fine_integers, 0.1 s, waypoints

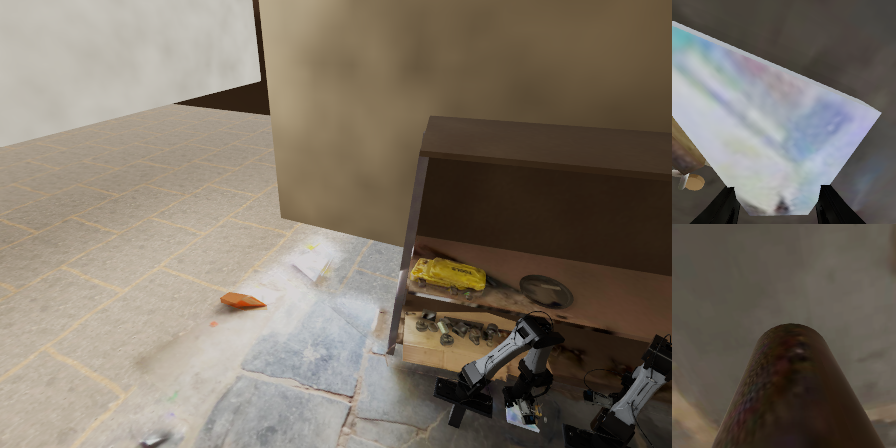R 207 -330 76, -1 1 -100, 98 -18 -2, 11. L 158 4 22, 0 1 -100, -42 91 1, 52. Camera -866 368 1417, 78 35 -53, 41 -91 0
20750,-33009,7594,-23986,-20038,94,1067,15816,369,2189,-6730,30652,217,5177

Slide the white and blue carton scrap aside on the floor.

20653,-32078,14133,-24791,-19031,-22,993,14552,3589,3990,-6651,30669,278,1028
